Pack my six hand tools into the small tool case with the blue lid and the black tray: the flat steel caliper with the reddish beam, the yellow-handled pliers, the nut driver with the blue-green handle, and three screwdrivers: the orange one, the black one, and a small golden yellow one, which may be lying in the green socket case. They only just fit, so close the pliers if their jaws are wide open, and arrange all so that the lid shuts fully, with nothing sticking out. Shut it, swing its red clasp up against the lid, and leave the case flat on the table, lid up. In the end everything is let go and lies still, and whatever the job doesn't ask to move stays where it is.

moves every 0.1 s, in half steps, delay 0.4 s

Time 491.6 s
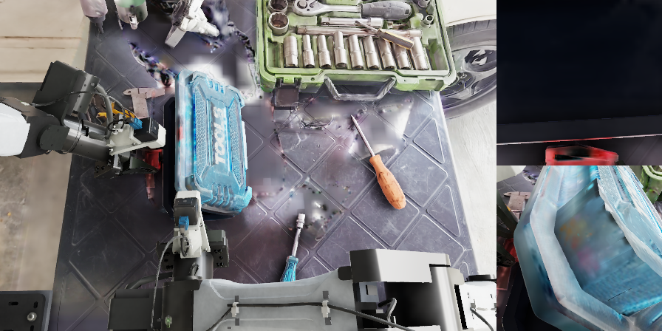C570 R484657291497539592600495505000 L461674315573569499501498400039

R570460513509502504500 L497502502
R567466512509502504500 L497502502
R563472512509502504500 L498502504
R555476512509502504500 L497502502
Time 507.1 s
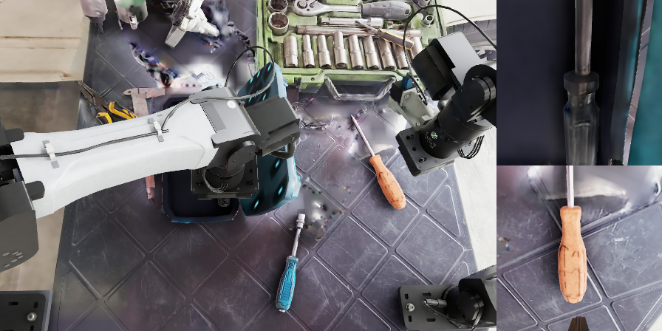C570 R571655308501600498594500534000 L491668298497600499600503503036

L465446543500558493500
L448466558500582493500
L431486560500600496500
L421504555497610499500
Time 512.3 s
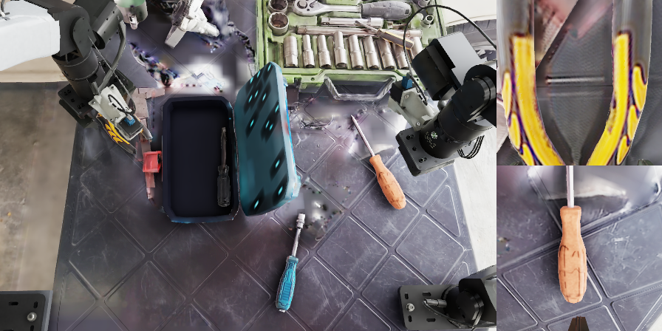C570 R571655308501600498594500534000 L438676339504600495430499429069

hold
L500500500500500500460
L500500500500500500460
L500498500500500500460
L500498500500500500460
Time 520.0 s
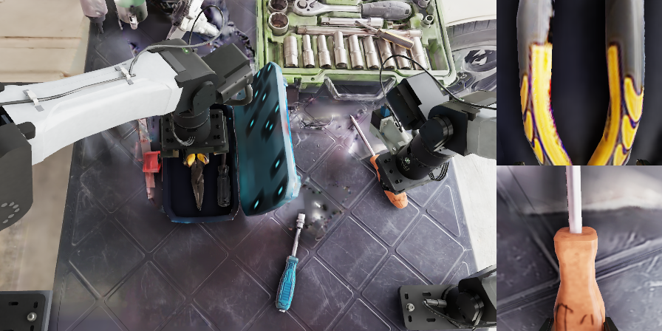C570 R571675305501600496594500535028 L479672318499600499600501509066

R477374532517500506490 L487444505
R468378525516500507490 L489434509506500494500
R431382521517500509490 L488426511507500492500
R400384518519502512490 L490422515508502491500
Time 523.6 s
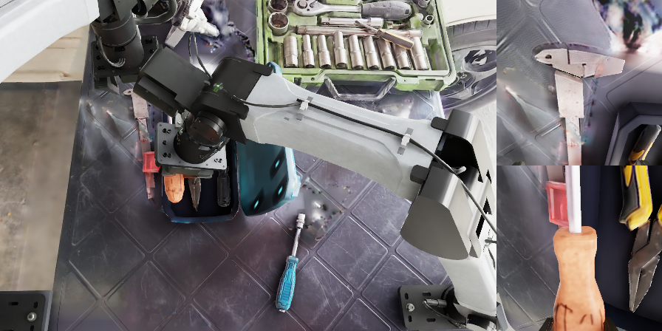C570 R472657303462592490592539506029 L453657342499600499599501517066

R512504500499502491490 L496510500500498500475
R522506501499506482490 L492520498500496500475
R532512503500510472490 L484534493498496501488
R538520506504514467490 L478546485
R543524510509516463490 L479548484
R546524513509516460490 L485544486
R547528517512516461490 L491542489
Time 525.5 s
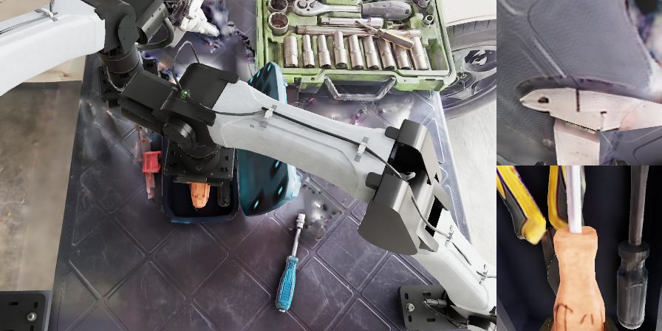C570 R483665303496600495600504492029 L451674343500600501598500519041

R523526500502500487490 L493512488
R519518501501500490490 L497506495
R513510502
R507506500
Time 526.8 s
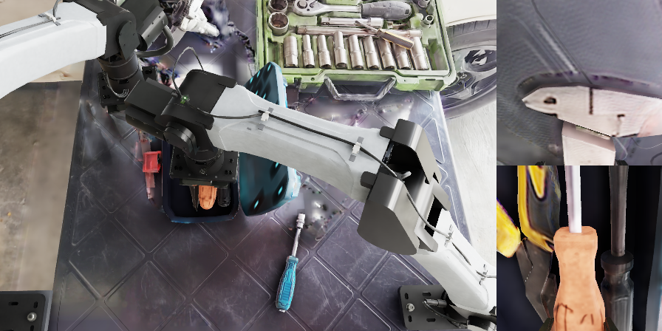C570 R486668303501600496600498492029 L450677341499600499598502519041

L499500498500500500477
hold
hold
R500488500 L496498498498506501490
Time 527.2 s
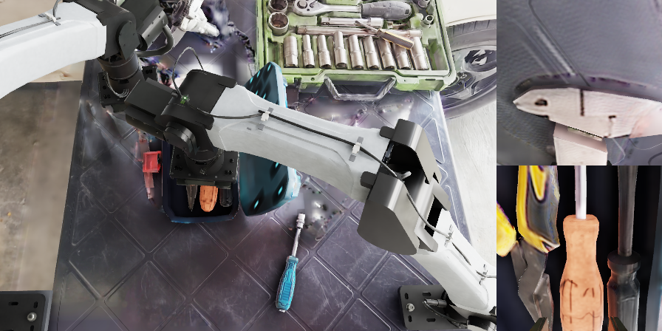C570 R486668303501600496600498492038 L450677341499600499598501519024

R500478500501500502500 L494496497500510500490
R497452502503500505500 L488492500500520500490
R492428502504500511500 L483490498500530500490
R493410495508502514500 L485480497500528500490
R498400485512504516500 L486472499500526500490
R525388447518508515500 L494440497502518499490
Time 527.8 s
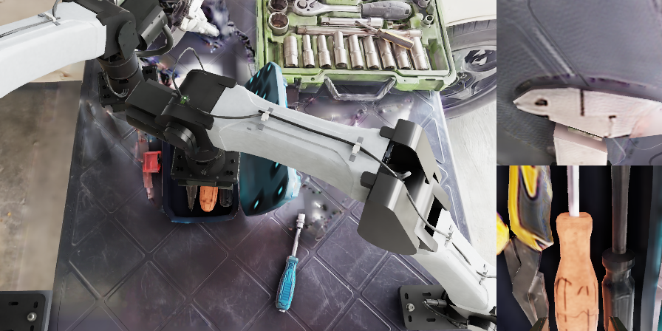C570 R488668303503600495600496492038 L450677341499600499599501517024

R556386413520512511500 L502410499503514498490
R574404388523516508500 L541392499509508495490
R581424384524520505500 L585380507519504489490
R587462386524524502500 L624388495522500485490
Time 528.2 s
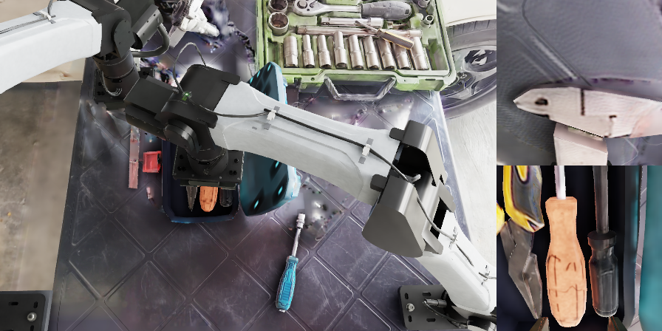C570 R491660299504600496600496492038 L447676340497600495600503504024

R586488388524528502500 L649404474518496487490
R575510406520528502500 L643424471514492488490
R565524424519526505500 L627448473510488490490
R546520451516524507500 L593472481505486493490
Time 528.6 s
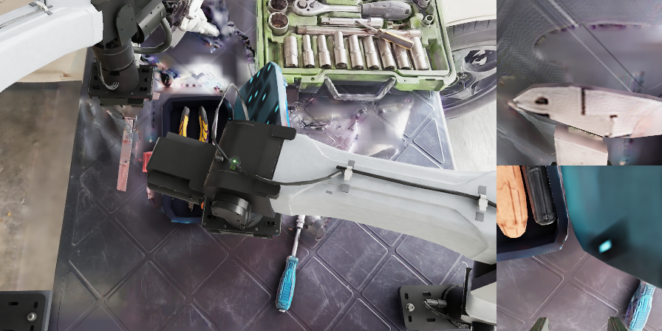C570 R503650280505600505599496489038 L450668336493599492600507500024

R533510465513520506500 L569476488505488493490
R511494487509516511500 L546476499507490492490
R501484497507510512500 L531476505506492490490
R496480505504508511500 L524478505504494491490
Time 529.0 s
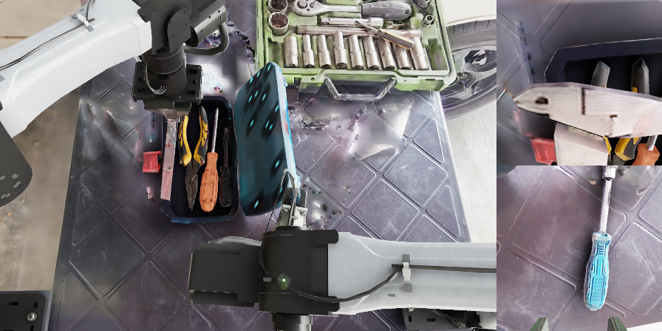C570 R516655262510599514598493481038 L471657330495600497600505499024

R495480503503504510500 L521480504505496493490
R495480503503502510500 L521482504505498493490
R495480503503502510500 L521480504504498491490
R497484502502502508500 L519484501503500494490
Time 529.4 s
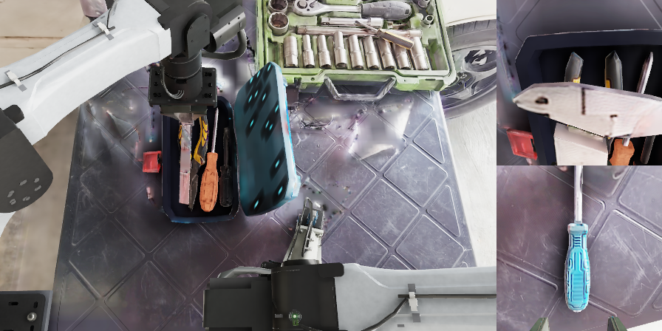C570 R520658259511598517597494475038 L475657329495600498600505503024

R498492501 L513490499
L510496497
L503500498
hold
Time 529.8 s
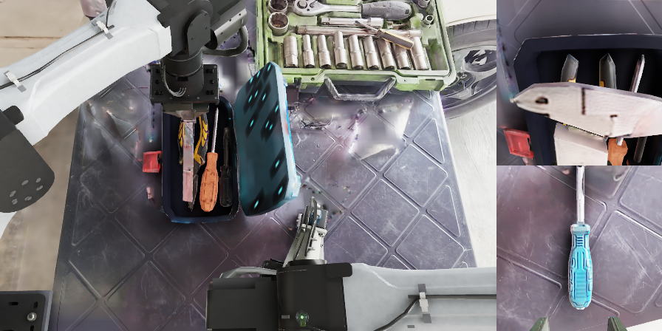C570 R519656259508598518596497474038 L476655330497600499600503504024

hold
hold
hold
R501520497500498500510 L501514495
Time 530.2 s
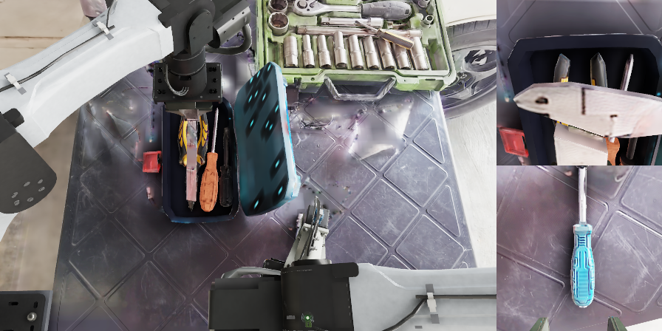C570 R519655259507598519596498473038 L478655330498600500600502504024

R503540494500498500510 L500528488
R510564494499498498505 L496548481
R513578495 L494550473
R514576501499500494500 L495532480
R515570505499500491500 L494516485
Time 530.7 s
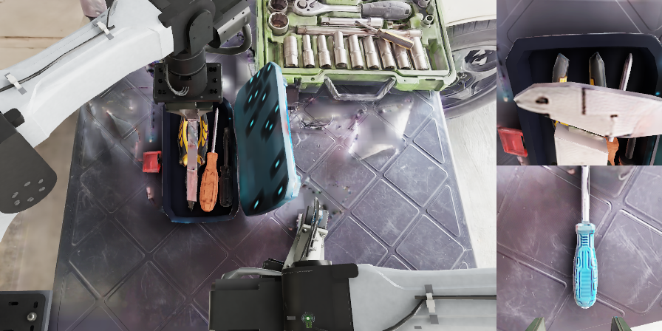C570 R519657259506598519596500474044 L478656330498600500600502504024

R513558506498500489500 L495500491504498495490
R512548509498500489500 L494492494504498495490
R509536508499500491500 L494488494
R510530506499500491500 L494488494
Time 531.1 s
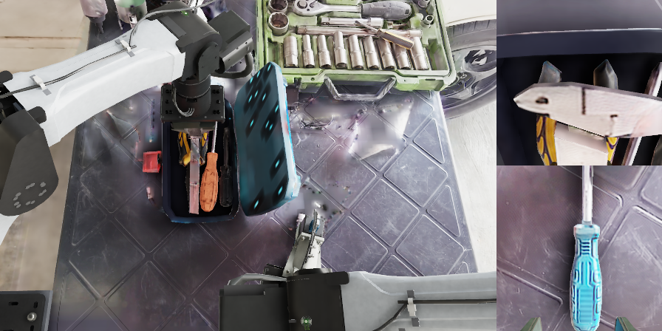C570 R519668258502598519597503474047 L478669327496600497600504504024

R510524506499500491500 L494488494
R508520507499500491500 L494488494
R507518505499500494500 L494488494
R506518506499500494500 L494488494
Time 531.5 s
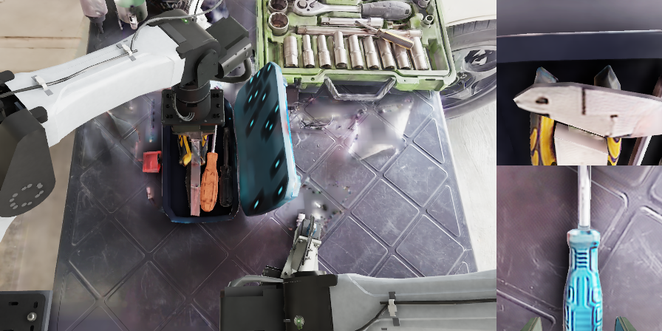C570 R520673258503598519597502474047 L478670327497600498600503504024

R506512506499500494500 L494488494
R505508504 L494488494
L495488496
L499488498
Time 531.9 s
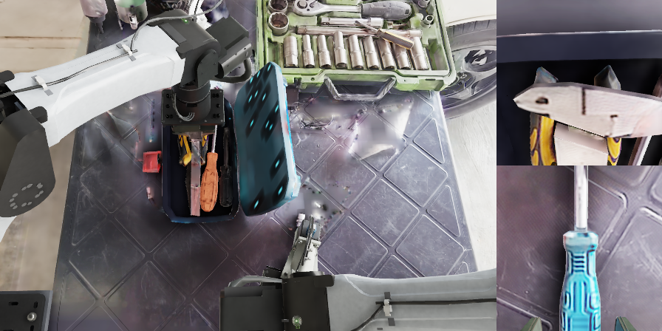C570 R520674258504598519597501474047 L478670327497600498600503504024

L500490500
L501490502
L501494502
hold
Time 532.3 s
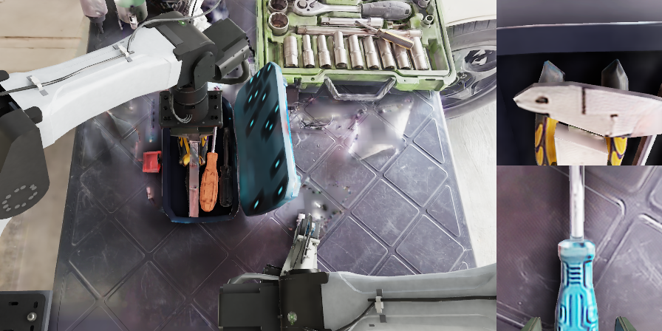C570 R521675259506598519597499474047 L477670326497600498600503505024

hold
hold
R499500498500500500460 L500498500500500500516
R499500498500500500460 L500498500500500500516
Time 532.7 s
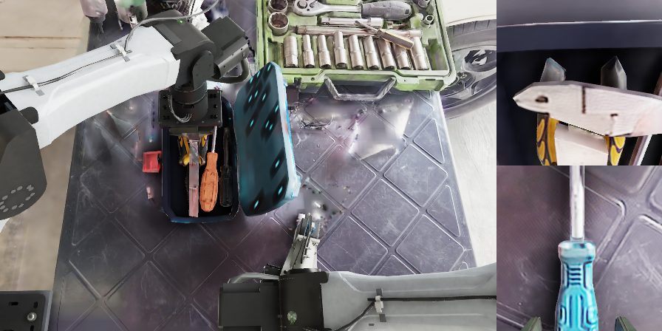C570 R521675259506598519597499474047 L478669326498600499600502505024

R497498499500500500477 L500498500500500500513
R497498499500500500477
R497498499500500500477 L500506500
L500506500
R493490492500496500490 L501496502
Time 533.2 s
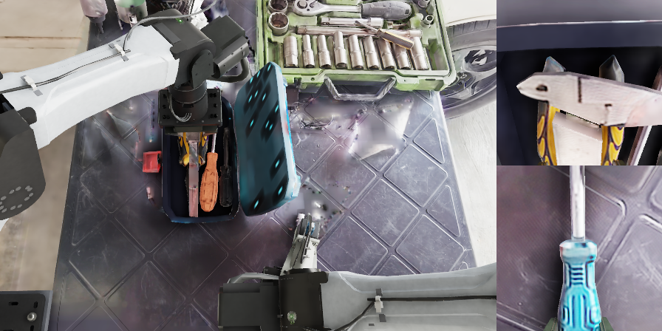C570 R521675259506598519597499474024 L478668326498600499600502505039

R487480485502494499490 L501484502
R472462472502488499490 L505460504
R455444459504482502490 L507442508
R444434454504478507490 L502434508506510490500
R440434456506478506490 L496434505506518483500
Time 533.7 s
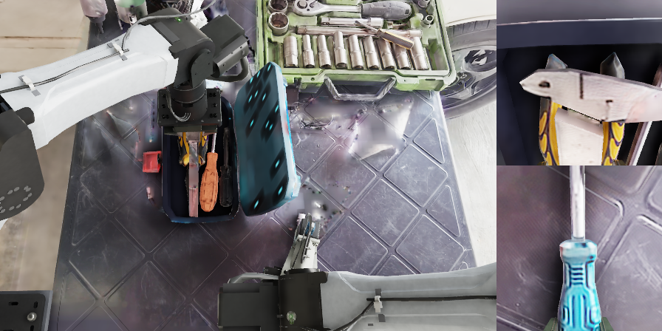C570 R521675259508598519597497475024 L477667326498600499600502505039

R422436462506480506490 L475438493509540472500
R405438467505482509490 L458446483512558465500
R388444498504484514490 L442464480516568463500
R385450525505486516490 L443478477518574462500
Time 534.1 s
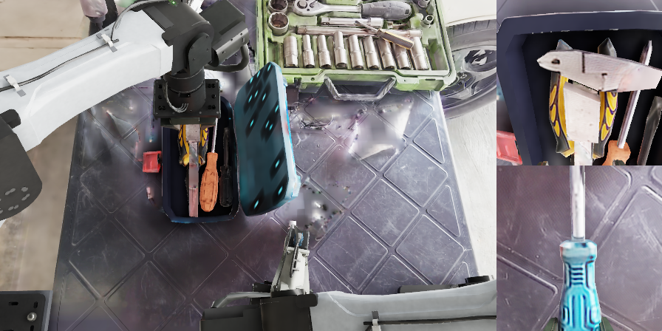C570 R517668253509598519598494482024 L477659326499600499600501503039

R401464564505484513490 L445490472521578465500
R418472598508486509490 L449494467524580465500
R435478620508484507490 L451492466531580466500
R442480623510480506490 L454488469536580463500
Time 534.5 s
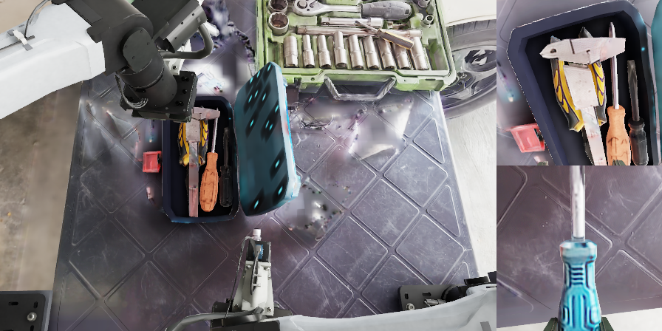C570 R499659248504598519600498491024 L470648324523597508594479474039

R444480622510478506490 L454486469541578463500
R443480621512478505490 L456486468545576462500
R443480621512478505490 L459486466550574462500
R445480621512478505490 L460486463552572463500
